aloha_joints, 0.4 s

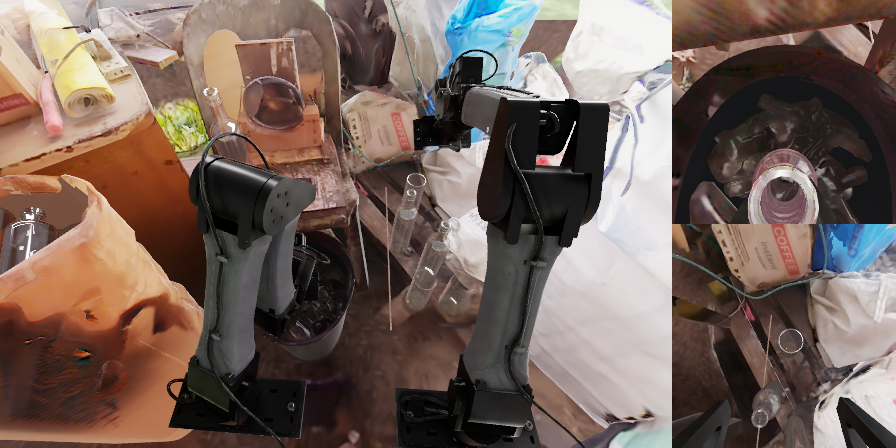R joints -1 126 102 -27 -4 -6, 576 -181 87, 62 6 -79, 9 -100 0, 79. L joints -20 125 12 65 -16 -16, 288 131 -93, 69 5 -72, 4 -100 -3, 28. Camera -51 -1 576, 59 7 -80, 7 -100 -3
[-0.344, 2.187, 0.218, 1.129, -0.280, -0.281, 0.30, -0.026, 2.205, 1.780, -0.470, -0.069, -0.099, 0.86]

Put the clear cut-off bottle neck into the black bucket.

[-0.344, 2.388, 0.249, 1.354, -0.294, -0.284, 0.22, -0.026, 2.205, 1.780, -0.470, -0.069, -0.099, 0.87]
